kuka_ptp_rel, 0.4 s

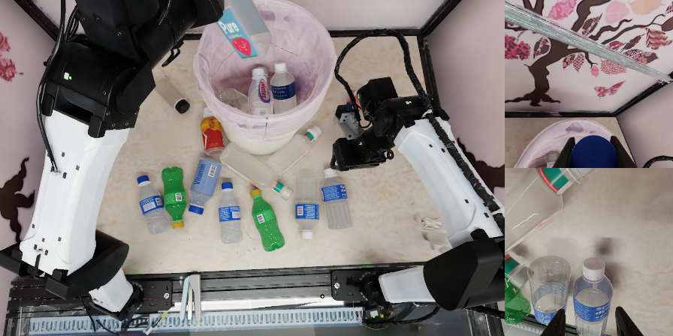R joints 10 103 84 -75 -11 -1, 305 -232 108, -10 19 -98, 12 -97 -20, 44. L joints -26 120 146 -41 1 -34, 513 41 443, 86 -44 -26, -25 -81 53, 30. Camera 155 -2 759, 22 -1 -98, -4 -100 1

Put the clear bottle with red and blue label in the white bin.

R: PTP_REL {A1 0.47, A2 0.37, A3 -5.76, A4 9.92, A5 -0.16, A6 2.44}
L: PTP_REL {A1 -3.90, A2 5.59, A3 -0.06, A4 -1.21, A5 -0.28, A6 -0.69}
L: GRIP(0.2)
